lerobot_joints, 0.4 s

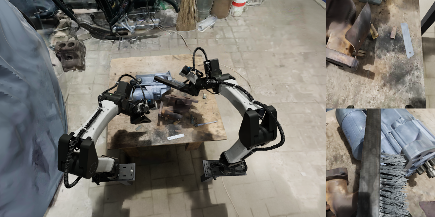R joints 13 94 74 -32 -38 -37, 381 -86 183, 33 71 -62, 90 -44 -2, 39. L joints -17 79 58 -52 39 62, 233 97 144, 3 -67 -74, -100 -8 4, 46. Camera -142 49 900, 48 -3 -87, -4 -100 1
{"right_j1.pos": 13.1, "right_j2.pos": 93.8, "right_j3.pos": 73.5, "right_j4.pos": -32.1, "right_j5.pos": -38.1, "right_j6.pos": -37.4, "right_grip.pos": 41, "left_j1.pos": -17.2, "left_j2.pos": 78.8, "left_j3.pos": 57.5, "left_j4.pos": -52.3, "left_j5.pos": 39.0, "left_j6.pos": 61.6, "left_grip.pos": 49}

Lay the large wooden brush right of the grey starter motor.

{"right_j1.pos": 8.2, "right_j2.pos": 92.9, "right_j3.pos": 73.5, "right_j4.pos": -19.1, "right_j5.pos": -28.4, "right_j6.pos": -23.7, "right_grip.pos": 0, "left_j1.pos": -34.0, "left_j2.pos": 80.2, "left_j3.pos": 53.1, "left_j4.pos": -36.7, "left_j5.pos": 27.9, "left_j6.pos": 42.0, "left_grip.pos": 39}
